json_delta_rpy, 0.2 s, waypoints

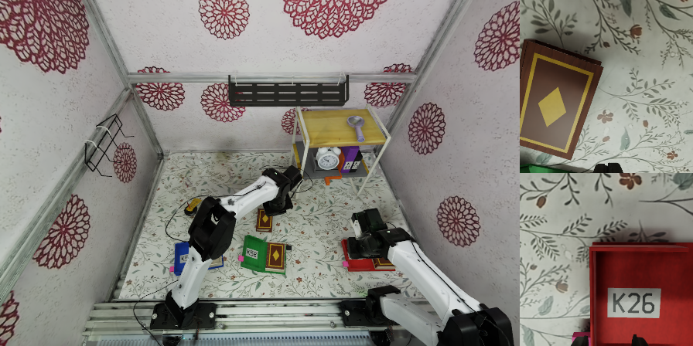R 187 -281 70, 26 1 -97, 0 -100 -1, 31. L 332 -11 92, 13 -7 -99, 24 -97 10, 0. Camera -122 64 880, 64 -1 -77, -2 -100 0

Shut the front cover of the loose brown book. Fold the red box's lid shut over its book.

{"right": {"position": {"x": -3.9, "y": -1.7, "z": -1.4}, "rotation": {"roll": -0.6, "pitch": 0.6, "yaw": 0.0}, "grip": 0.34}, "left": {"rotation": {"roll": 0.0, "pitch": 0.0, "yaw": 0.1}}}
